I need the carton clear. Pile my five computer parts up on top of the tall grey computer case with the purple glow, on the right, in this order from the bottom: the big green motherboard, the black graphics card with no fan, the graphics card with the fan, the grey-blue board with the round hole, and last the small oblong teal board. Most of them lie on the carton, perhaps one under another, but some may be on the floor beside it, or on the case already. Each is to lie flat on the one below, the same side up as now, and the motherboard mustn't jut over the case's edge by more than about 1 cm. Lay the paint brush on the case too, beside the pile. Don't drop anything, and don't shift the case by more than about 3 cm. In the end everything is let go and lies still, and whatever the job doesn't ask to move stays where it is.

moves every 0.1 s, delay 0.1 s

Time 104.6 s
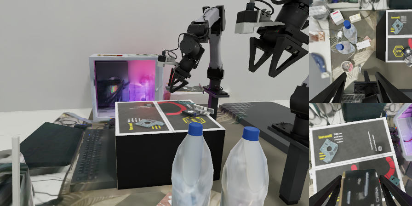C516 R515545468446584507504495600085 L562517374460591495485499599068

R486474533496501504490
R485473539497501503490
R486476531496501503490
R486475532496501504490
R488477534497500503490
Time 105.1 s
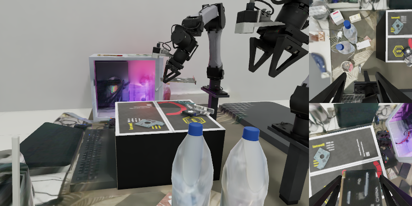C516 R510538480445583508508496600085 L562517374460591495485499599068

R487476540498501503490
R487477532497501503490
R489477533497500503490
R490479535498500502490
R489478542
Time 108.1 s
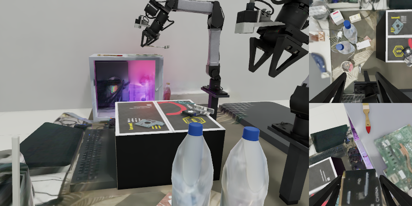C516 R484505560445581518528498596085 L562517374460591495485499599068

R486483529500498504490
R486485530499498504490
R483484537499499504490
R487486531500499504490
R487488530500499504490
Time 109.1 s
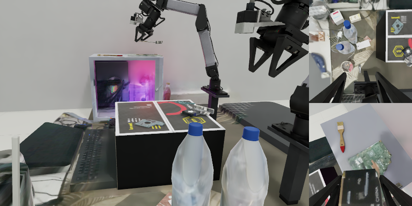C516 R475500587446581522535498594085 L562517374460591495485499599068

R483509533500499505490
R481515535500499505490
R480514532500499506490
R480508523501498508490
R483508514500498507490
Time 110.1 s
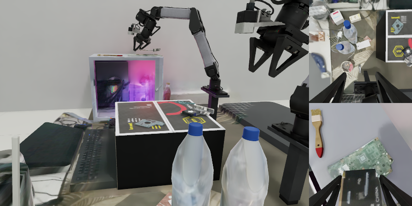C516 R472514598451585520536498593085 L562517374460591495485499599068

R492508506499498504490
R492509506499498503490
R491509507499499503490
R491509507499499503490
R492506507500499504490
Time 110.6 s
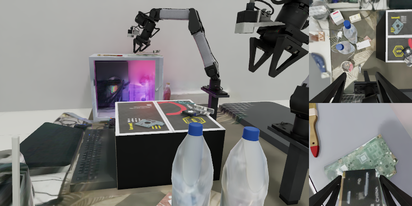C516 R472518598454587519536499593085 L562517374460591495485499599068

R493502506500499505490
R493500506500499505490
R493498506500499506490
R493498506500499505490
R493498506500499505490
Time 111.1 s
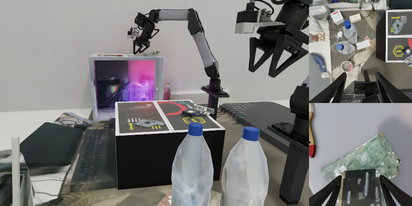C516 R471519598454587519536499593085 L562517374460591495485499599068

R494498505500499505490
R495498504501499504490
R497498502
R499498500
R499498500
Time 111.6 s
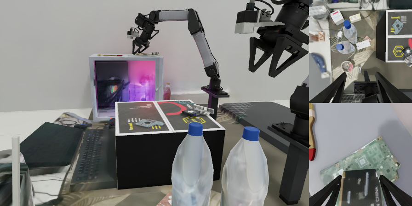C516 R470519599451585519535500594085 L562517374460591495485499599068

R499498501
R499498500
R499498500
R500498500
hold
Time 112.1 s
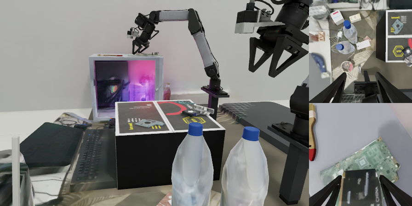C516 R470519599450585518535500594085 L562517374460591495485499599068

R500497500
R500495500
R500495500500500500514
R500495500500500500507
R500495500500500500506
R501495500
R501495500
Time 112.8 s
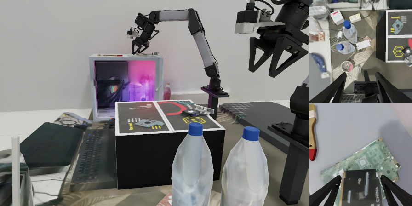C516 R469518599450584518534500594090 L562517374460591495485499599068

R501497500
R502499500
R503500499
R504491499500501500500
R504481499501501503500
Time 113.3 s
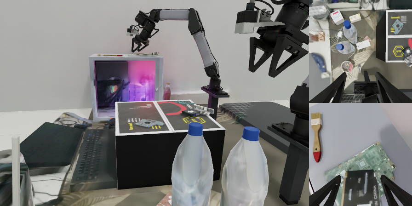C516 R469515600447583519534500594090 L562517374460591495485499599068

R503472499502501506500
R503464499503501508500
R511467485503498506500
R518471470502495504500
R523479458501493502500
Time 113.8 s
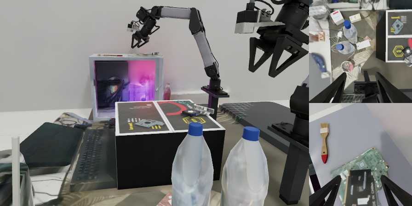C516 R470506599442579521534500594090 L562517374460591495485499599068

R519490462500493500500
R516497459500492499500
R517501459500492498500
R520501454500491498500
R516496462501492499500
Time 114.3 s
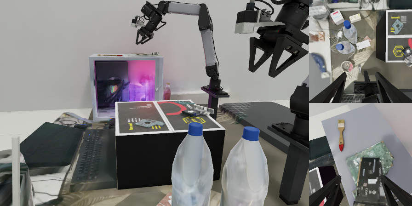C516 R477504584441579516525500597090 L562517374460591495485499599068

R517495463501492500500
R519500462501492499500
R523505456500491497500
R518503464501493498500
R518505465501493498500
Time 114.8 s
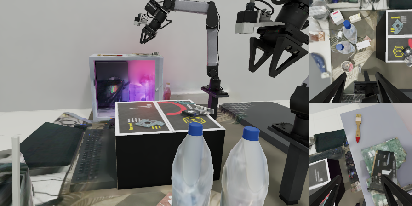C516 R482501570439579509514499599090 L562517374460591495485499599068

R521509464501494498500
R523513458500493497500
R518508467501495499500
R517507470501496500500
R518511470501496500500
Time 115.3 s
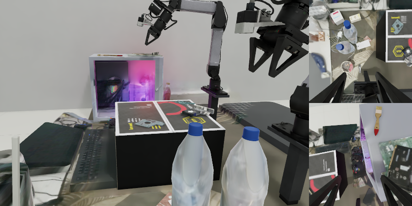C516 R489504555440580501502500600090 L562517374460591495485499599068

R519514464501495500500
R514509472501497501500
R512508473501498502500
R513511473501498502500
R516515466501496501500
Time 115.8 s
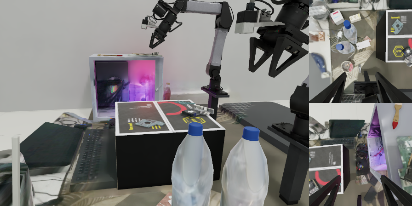C516 R495509542443582495491500600090 L562517374460591495485499599068

R512511474
R511511475501499503500
R512513474501499503500
R516517467501497502500
R511512475501498502500
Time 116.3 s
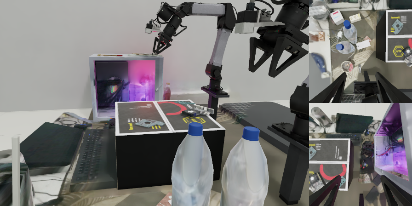C516 R502515528445583489480500598090 L562517374460591495485499599068

R510512476501499503500
R511514475501499503500
R515518468501497503500
R511514476
R510513477500499503500
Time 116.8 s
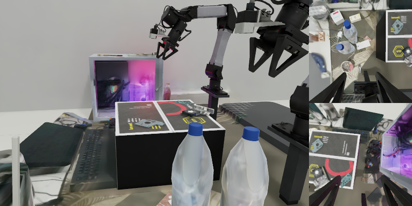C516 R508521515448584484470499595090 L562517374460591495485499599068

R510514475500499503500
R514518469500497503500
R511515476
R510516477500499502500
R509518475500499502500
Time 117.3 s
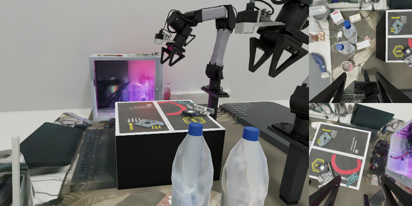C516 R513526504448583480463500593090 L562517374460591495485499599068

R513523468501497501500
R510523475
R509524475501499501500
R510525474501499501500
R513527468501497501500
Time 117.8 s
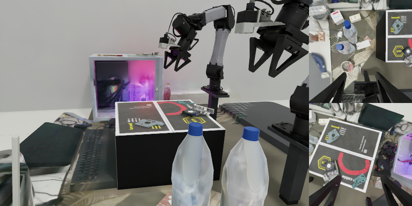C516 R518531492451583474454500589090 L562517374460591495485499599068

R510524475
R509524476502499501500
R510524474501499502500
R514527468502497501500
R511524475
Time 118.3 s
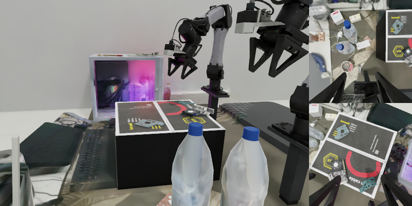C516 R524539479455584470446501584090 L562517374460591495485499599068

R510523476501498501500
R510522473500498502500
R512523468500497502500
R511521473501498502500
R508516476500499502500
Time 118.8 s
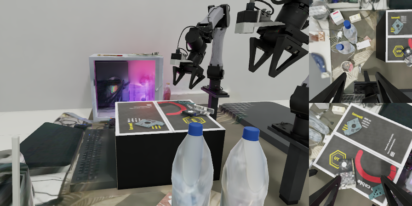C516 R530547468460586468438501579090 L562517374460591495485499599068

R504511478499500503500
R503508478499500503500
R503508480499500503500
R503507484499500503500
R502507487499501503500
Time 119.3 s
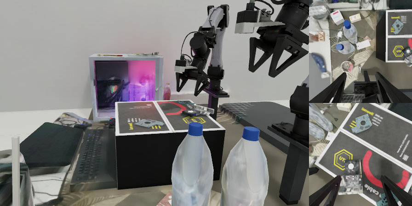C516 R533551461461586466435501576090 L562517374460591495485499599068

R501506488500501503500
R501506488500501503500
R502506489
R502506490
R501506492500502503500
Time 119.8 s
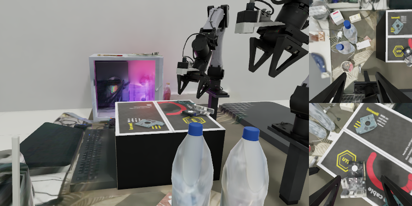C516 R534552458462585464433501574090 L562517374460591495485499599068

R499504494500502503500
R498503496500503503500
R499503497500503502500
R499503497500503502500
R499504497500503502500
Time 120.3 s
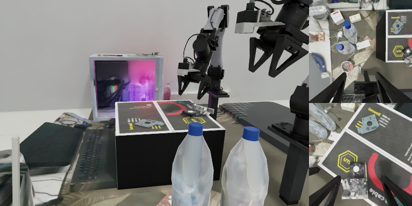C516 R534553457462585464433501574090 L562517374460591495485499599068

R499503498500502502500
R499501499
R498500500
hold
hold
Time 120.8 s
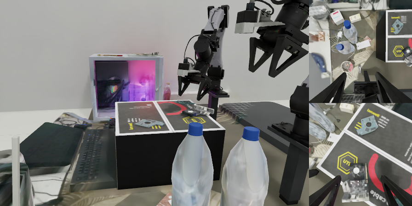C516 R534553456459584464434500575090 L562517374460591495485499599068

hold
R501502501
R501502501
R501502501
R501502501
R501502501
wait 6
R503514499
R505524498
R506530498
R504527499
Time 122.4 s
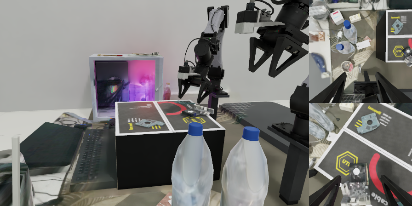C516 R535560456461585466433499575090 L562517374460591495485499599068

R500519497
R498513496497502501500
R498509497498502501500
R499508498
R500508499
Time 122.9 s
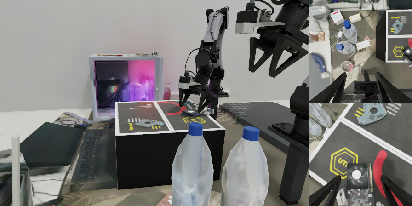C516 R536566455460585465434500575090 L562517374460591495485499599068

R500508501
R500509502
R499509502
R499508501
R499506502
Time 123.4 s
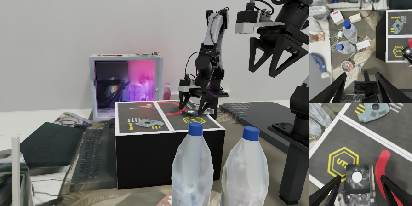C516 R536569455460585465434500575090 L562517374460591495485499599068

R499503502
R499502502
R499502502
R499502503
R500502503
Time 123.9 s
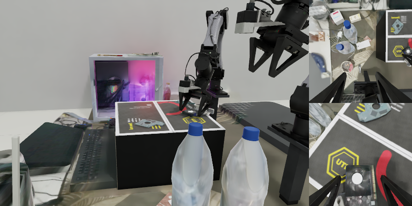C516 R536569455460584464434500575090 L562517374460591495485499599068

R500502503
hold
hold
hold
hold
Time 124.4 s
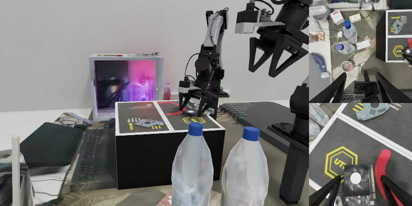C516 R536570456459585465435500576090 L562517374460591495485499599068

R500500500500499500460
R500500500500499500460
R500500500500499500460
R500500500500499500460
R500500500500499500460
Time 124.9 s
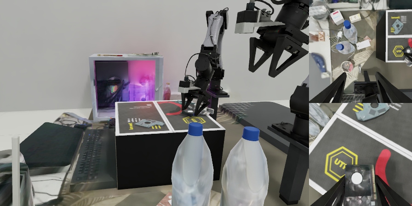C516 R536570456459584465435500576062 L562517374460591495485499599068

R500500500500500500460
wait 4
R500489500
R500477500
R500466500
R500456500
R495450511498502501490
R490448520496505502490
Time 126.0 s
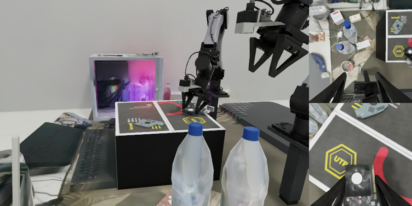C516 R536566457461586468435498576062 L562517374460591495485499599068

R486451530496508503490
R488465527498507502490
R488473533500508501490
R488474537501508501490
R486468543500510502490
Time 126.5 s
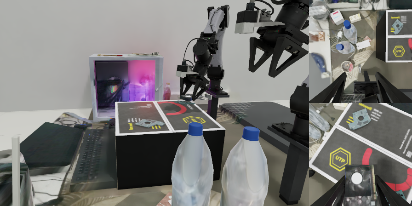C516 R534556466458585469440499580062 L562517374460591495485499599068

R487469532498508502490
R488468532498508503490
R489471535499508502490
R487469543500509502490
R490472533500507502490
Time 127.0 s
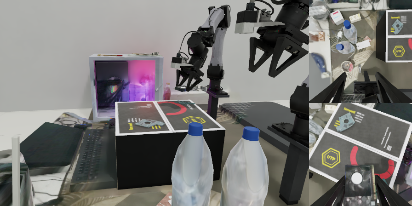C516 R529547479453584473449499586062 L562517374460591495485499599068

R491472533500507502490
R491473536500507502490
R488469543500508502490
R491473534500506503490
R494474532500505502490
